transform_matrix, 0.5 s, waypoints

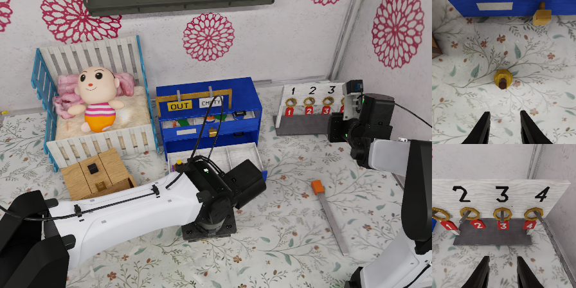R 437 -422 129, 87 -12 -47, -13 -99 1, 33. L 214 -37 90, 31 1 -95, -2 -100 -2, 36. Camera -119 2 745, 65 -12 -76, -18 -98 0
right matrix: 0.466 -0.133 0.875 0.437 -0.055 -0.991 -0.121 -0.422 0.883 0.009 -0.469 0.129; gripper: 0.033
left matrix: 0.950 -0.019 0.312 0.214 -0.024 -1.000 0.011 -0.037 0.312 -0.018 -0.950 0.090; gripper: 0.036

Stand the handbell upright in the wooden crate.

right matrix: 0.464 -0.132 0.876 0.437 -0.054 -0.991 -0.120 -0.422 0.884 0.008 -0.467 0.129; gripper: 0.034
left matrix: 0.940 0.004 0.341 0.227 -0.001 -1.000 0.016 -0.035 0.341 -0.016 -0.940 0.080; gripper: 0.037
